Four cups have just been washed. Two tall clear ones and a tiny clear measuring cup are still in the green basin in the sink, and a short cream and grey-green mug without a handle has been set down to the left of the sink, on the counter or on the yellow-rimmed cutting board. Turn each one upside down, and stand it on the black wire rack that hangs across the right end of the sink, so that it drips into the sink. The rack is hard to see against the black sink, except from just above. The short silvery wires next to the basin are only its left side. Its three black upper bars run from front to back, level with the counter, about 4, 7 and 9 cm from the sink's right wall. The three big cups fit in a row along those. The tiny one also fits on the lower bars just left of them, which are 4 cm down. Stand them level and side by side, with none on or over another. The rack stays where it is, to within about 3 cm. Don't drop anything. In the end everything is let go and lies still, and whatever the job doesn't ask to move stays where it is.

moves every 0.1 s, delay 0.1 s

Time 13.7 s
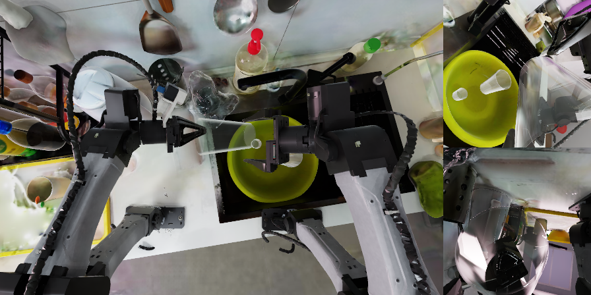C583 R508619268419559509502518402094 L485624277595531510530425441007

R494504507 L500486499505501496494
R495505506 L500486499505501496494
R495506504 L500486499505501496494
R495507503501501498500 L500486499506502496494
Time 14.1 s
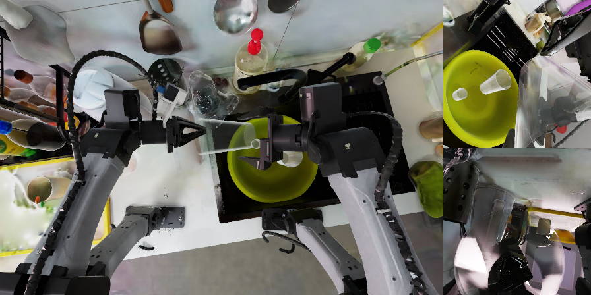C583 R505620270419558511501519402094 L485624277595531510530425441007

R495507504 L500486499506502496494
R497506503 L499486499506501496494
R497506504 L499487500506501496494
R497507504501501498500 L499487500506501496494
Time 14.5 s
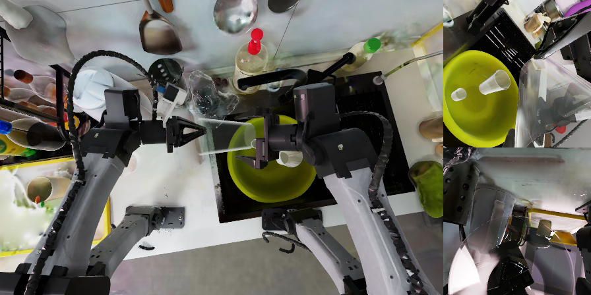C583 R503621271419558511501520402094 L485624277595530510530425441007

R497507503 L499487499505501497494
R499506502 L500488499505501497494
R500504502 L500488499505501497494
R500504501 L500488499505501497494
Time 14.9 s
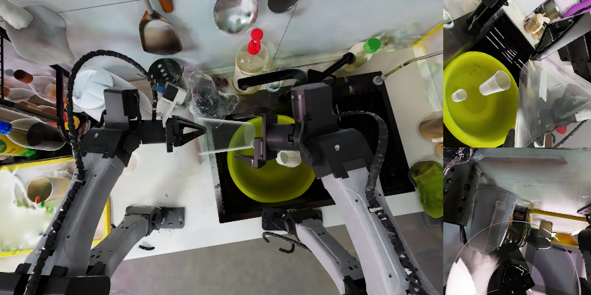C583 R503622271420558512501521402094 L485624277595530510530425441007

R500504501 L500488499505501497494
R500504500 L500488499505501497494
R500504500 L499489499504501497494
R500504500 L499491499503501498494
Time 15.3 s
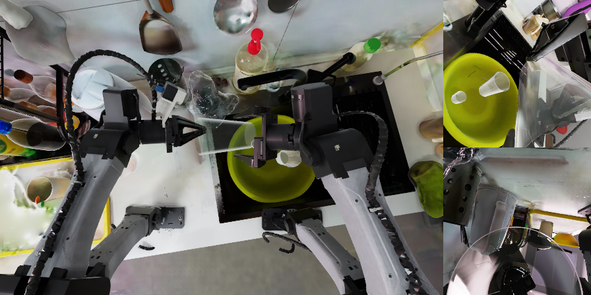C583 R503622271420558512500521402094 L485623277595529510529426439007

R500504500 L499495500
R500504500 L500496500
R500504500 L500497500
R500503500 L500497501
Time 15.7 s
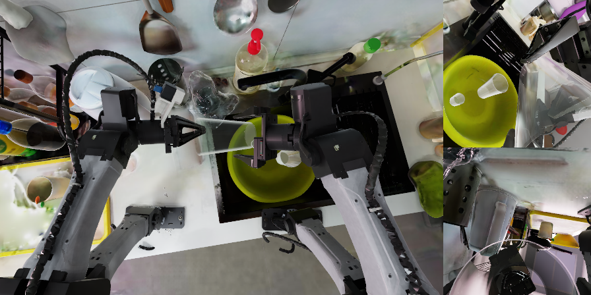C583 R503622271420559512501521402094 L485622276596527510527426438007

R501502500 L500497501
R500501501 L500497501
R500501501 L500497501
R500501500 L500497501
R500501500 L500497501
L500497501
L500497500
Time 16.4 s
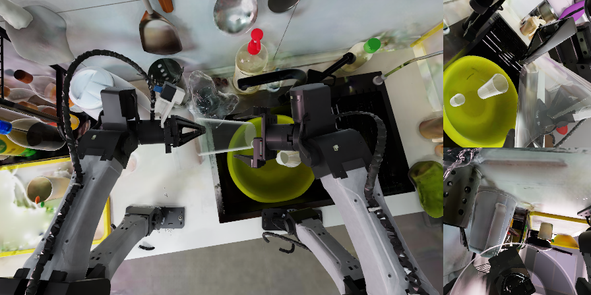C583 R503623271420559512501521402094 L485621276596527510527427438007

hold
hold
hold
R500501501500500499460
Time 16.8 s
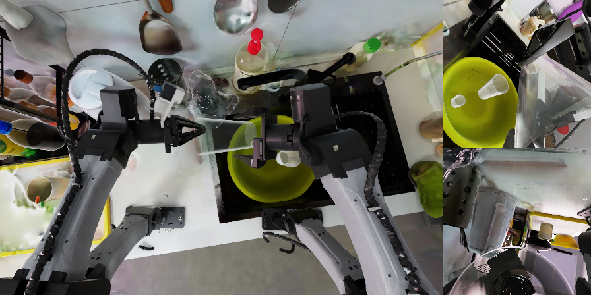C583 R503623271420559512500521402094 L485621277596527510527427437007

R500501501500500499460
R500501500500500500460
R500501499499500500460
R500501499499500500460
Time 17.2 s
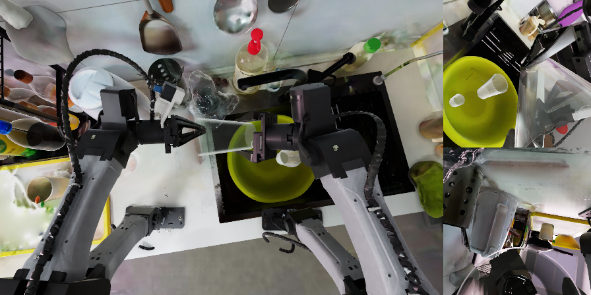C583 R503623272421559513500522402072 L485621276596527510527427437007

R500501499499500500460
hold
hold
hold
R500501498
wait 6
R500501498
hold
hold
L500500501500500500524
L500500501501500500524
L500500500500500500517
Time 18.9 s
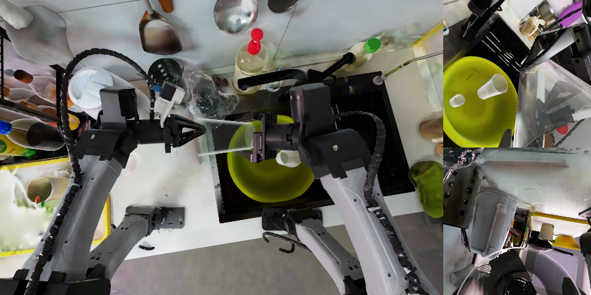C583 R503624271421560512500521402072 L485620277596527510527427437021

R501497502 L500504499
R500496504 L500506499
R500496504 L500506499
R512500504 L491504499
R523504505 L483501498
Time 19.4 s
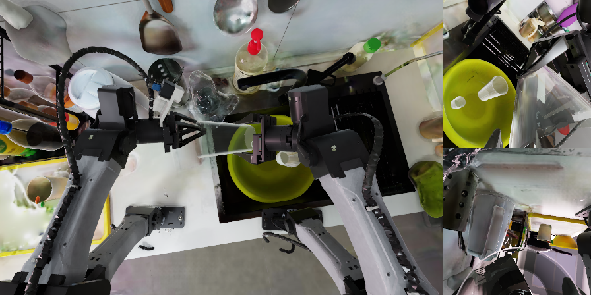C583 R503624270421560511501519402072 L485619277596527510527428436030

R539509506504501494490 L478500497
R548514506505501489490 L478505493496502500500
R553514502506499482490 L487511490494503500500
R557513501507497477490 L494513488493503500500
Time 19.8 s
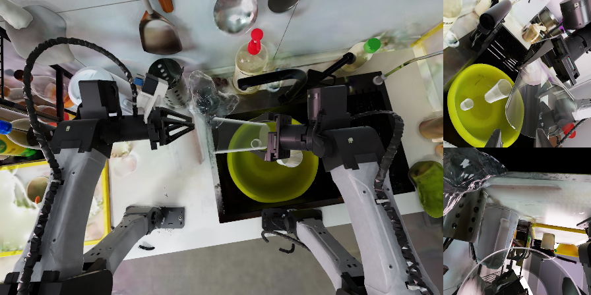C583 R514628273426565515497520402072 L478615279595527514529431434030

R560508499507496474490 L500512488494503500500
R562506498506495472490 L501510492495503500500
R563504496506494471490 L501510495495502499500
R564502496505493471490 L501510496495502499500
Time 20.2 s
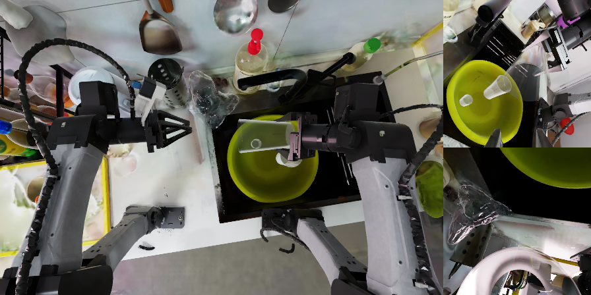C583 R532632274443580520502526403072 L477616277595527512528431434030

R566499498505492471490 L501507494493504503515
R567495501505492471490 L502503493492506507515
R568491505505493470490 L512502490491510514507
R568489508506494470490 L523507484490512520500
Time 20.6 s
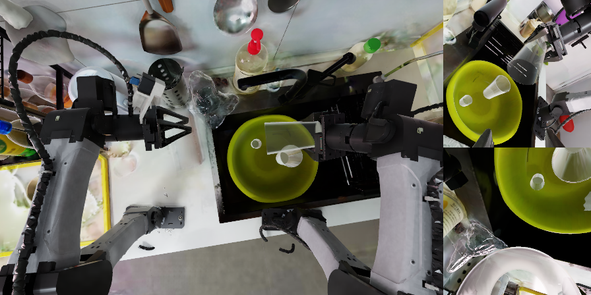C583 R551632274465591523512529405072 L477612278595529510528432432044

R569486511506495470490 L533516479488513525500
R570484513506496470490 L534523481487511528500
R571483515506496469490 L535534484486506531500
R572481518507497469490 L536542487486503533500
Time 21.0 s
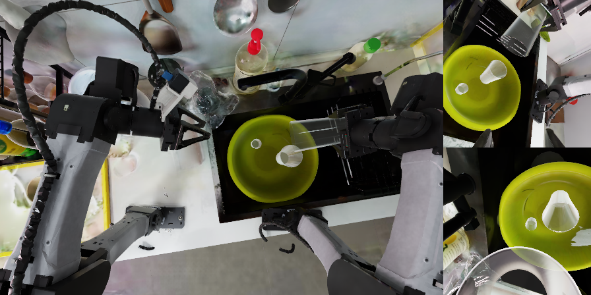C583 R569630277488596527522529407072 L489609272589546495529437428044

R573480521507498468490 L539554485488500534500
R574478523507498467490 L542559488491498534500
R574478525506499467490 L542566490494495534500
R574478526506499466490 L543568493496492533500
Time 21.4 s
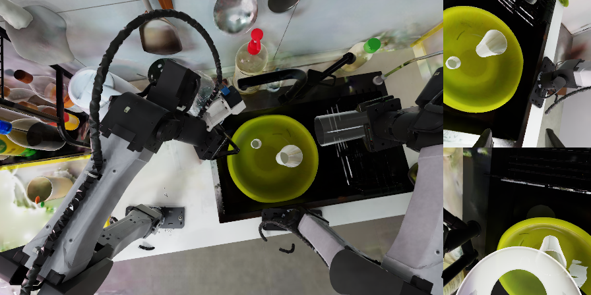C583 R587628282512594531531526409072 L505620264572568482540439431044

R574480528505500466490 L543568498499489532500
R573482530505500465490 L544567501501487531500
R571485531504501465490 L545566505503484529500
R569489532504502464490 L545567508504481528500
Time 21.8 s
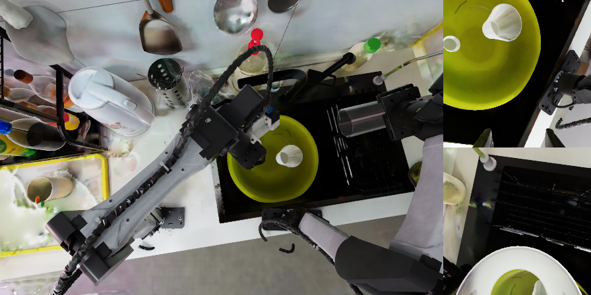C583 R604627289536587534539519410072 L522636260551584481557450435044

R563496531502503465490 L544568511505479527500
R559501530502504465490 L542569514505477526500
R551500528502504467490 L535567516505477524500
R544498526503504468490 L527564516505478522500
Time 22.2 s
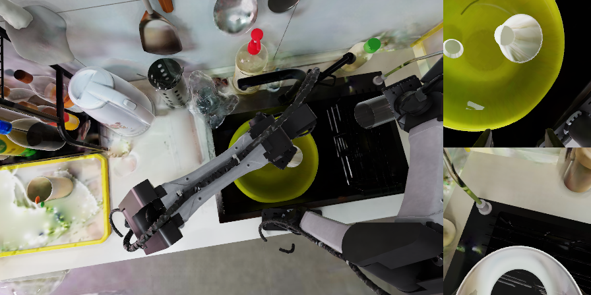C583 R618633297558575532542507410072 L540653262535593488575465444044

R534496522504503474490 L516557514504481520500
R527498517505503479490 L507552511504483519500
R521499511506504484490 L499547507503486518500
R516500508506503488490 L494544504502489517500
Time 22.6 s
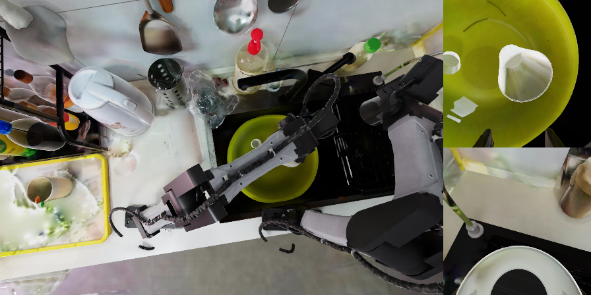C583 R625639301570564532542498409072 L551664267527596496587474458044

R513495508505503490490 L489537501501493515500
R512490507505502492490 L485532499501496513500
R511487507505502493490 L483527497501498512500
R510487506504502493490 L484526497501499512500
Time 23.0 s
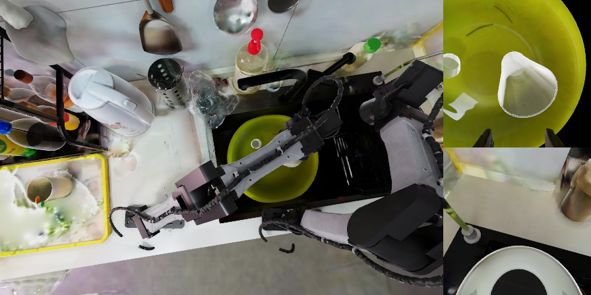C583 R626642302573560532542498409072 L553668269523597498590477464044

R509489504504502494490 L484526496501499512500
R509490504503502494490 L484526496501499512500
R508490504503502495490 L484526496501500511500
R508490503503502495490 L485526496501500511500
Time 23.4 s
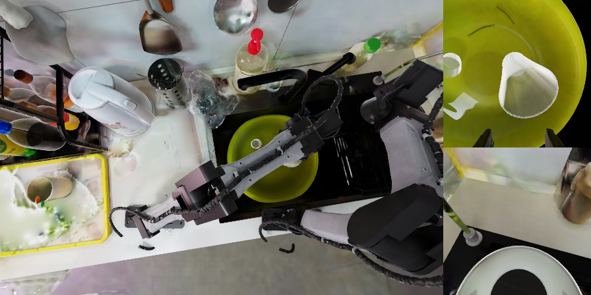C583 R626641302574559533541499409072 L553668269523597498591478465044

R508490503503502495490 L485526496501500511500
R508490503503502495490 L484526495501500512500
R508490503503502495490 L484526495501500512500
R508490503503502495490 L484526495501500511500
R507492503502502495490 L485526495501501511500
R506494502502501496490 L484526496500501511500
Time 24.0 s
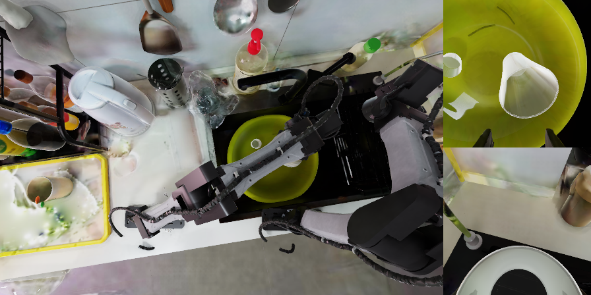C583 R627640303575557533541499409072 L553668269523597499591478465044

R504496502 L484526495500501512500
R502498501 L484526495500501511500
L485526496501501511500
L484527496501501511500
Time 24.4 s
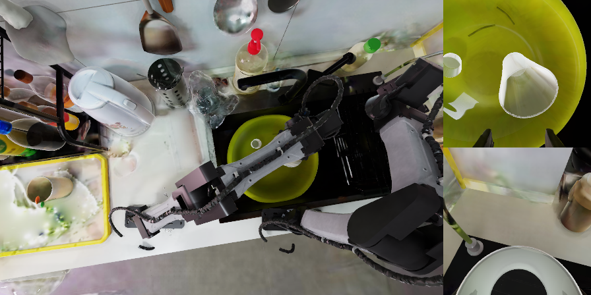C583 R628638303577555533540499408072 L553668269523597499591478465044

R500500500 L500500500500500500500
hold
hold
L497505498
L494507499501500504500
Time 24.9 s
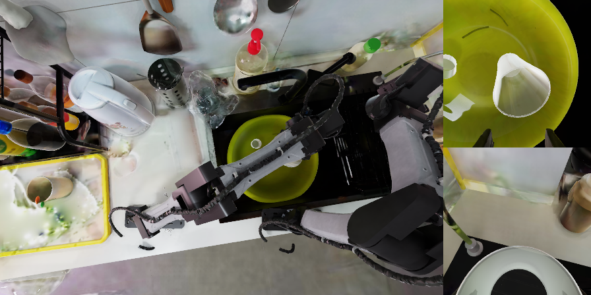C583 R628638303577555533540499408072 L554667269526597498590475465044

L496505499501500503500
L498502500500500501500
L500500500
hold
L497503500
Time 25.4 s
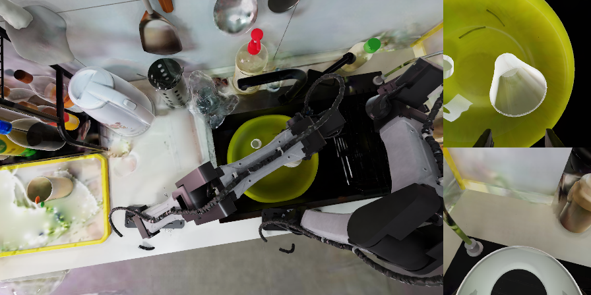C583 R628638303577555533540499408072 L556665269528596498590473464044

L493509499500500504500
L491511499500500504500
L491511499500499504500
L491511499500499505500
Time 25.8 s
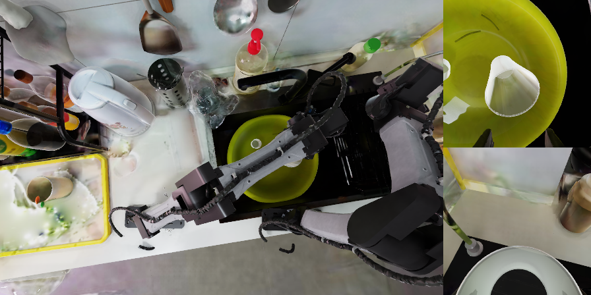C583 R628638303577555533540499408072 L557664269529596498589472464044

L491510499500499505500
L491510499500500505500
L491510499500500505500
L491510499501500505500
L491510499501500505500
L491510499501500505500
L491510499501500505500
L491510499501500505500
L491509499500500504500
L493508499500500504500
